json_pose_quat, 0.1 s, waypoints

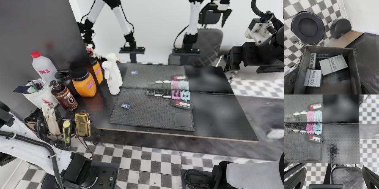R 275 -277 307, 47 -1 -88, -2 -100 0, 92. L 65 640 16, 12 40 -91, 48 78 41, 82. Camera -79 -4 559, 68 10 -73, 9 -99 -5
{"right": {"position": [0.275, -0.277, 0.307], "rotation": [0.002, 0.970, -0.012, 0.245], "gripper": 0.092}, "left": {"position": [0.065, 0.640, 0.016], "rotation": [0.003, 0.256, 0.943, 0.215], "gripper": 0.082}}

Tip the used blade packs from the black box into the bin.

{"left": {"position": [0.075, 0.652, -0.005], "rotation": [0.086, 0.256, 0.938, 0.215], "gripper": 0.068}}
